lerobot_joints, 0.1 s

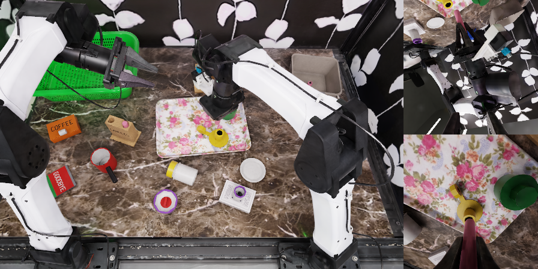R joints 35 123 113 -75 0 -2, 361 -56 125, 6 5 -100, 59 -80 0, 15. L joints -9 116 115 -90 69 -65, 367 109 281, -11 -93 -35, 91 -24 35, 31. Camera -3 -2 719, 45 -1 -89, 0 -100 1
{"right_j1.pos": 34.8, "right_j2.pos": 123.4, "right_j3.pos": 113.2, "right_j4.pos": -75.3, "right_j5.pos": 0.0, "right_j6.pos": -2.3, "right_grip.pos": 16, "left_j1.pos": -8.9, "left_j2.pos": 116.1, "left_j3.pos": 114.6, "left_j4.pos": -90.0, "left_j5.pos": 68.8, "left_j6.pos": -65.3, "left_grip.pos": 33}

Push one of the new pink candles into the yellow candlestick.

{"right_j1.pos": 35.4, "right_j2.pos": 125.0, "right_j3.pos": 112.8, "right_j4.pos": -77.8, "right_j5.pos": 1.1, "right_j6.pos": -0.7, "right_grip.pos": 0, "left_j1.pos": -8.9, "left_j2.pos": 116.1, "left_j3.pos": 114.6, "left_j4.pos": -90.0, "left_j5.pos": 68.8, "left_j6.pos": -65.3, "left_grip.pos": 34}
